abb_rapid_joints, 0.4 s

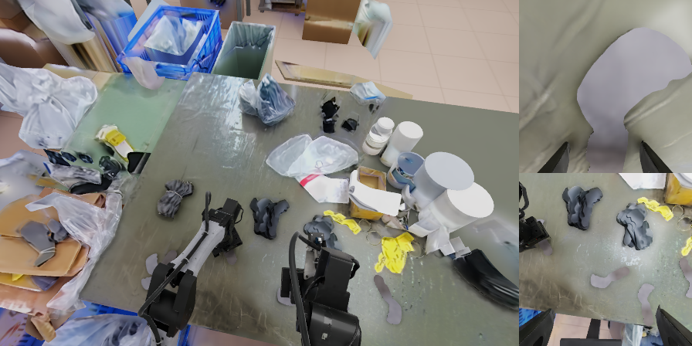R joints -13 77 99 -84 -6 -12, 278 -204 310, 49 0 -87, 2 -100 1, 92. L joints -16 132 103 -63 1 -48, 414 44 9, -3 1 -100, 54 -84 -2, 60. Camera 144 -96 963, 54 4 -84, 7 -100 0
T_ROB_R: MoveAbsJ [-12.9,77.0,98.9,-83.5,-6.0,-12.0], vmax, fine, tool0;
T_ROB_R: g_MoveTo 91.8;
T_ROB_L: MoveAbsJ [-15.6,131.6,102.6,-63.1,0.7,-48.3], vmax, fine, tool0;
T_ROB_L: g_MoveTo 59.9;

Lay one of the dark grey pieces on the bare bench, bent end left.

T_ROB_L: MoveAbsJ [-15.6,131.9,102.1,-62.4,0.7,-48.1], vmax, fine, tool0;
T_ROB_L: g_MoveTo 39.2;
